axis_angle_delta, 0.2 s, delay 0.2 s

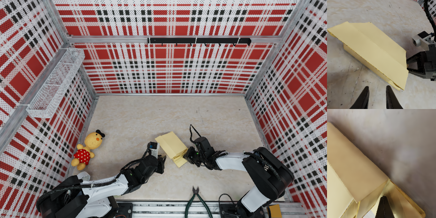R 268 -62 15, 32 56 -76, -35 -68 -64, 0. L 230 68 94, 68 -49 -54, -34 -87 36, 26. Camera -96 57 911, 62 1 -78, 1 -100 0

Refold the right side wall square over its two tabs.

right position: -0.9 -1.1 -1.2; rotation: -0.77 0.62 -0.15 3.3
left position: 1.2 0.8 0.3; rotation: -0.86 0.49 0.15 23.6; gripper: 2.6
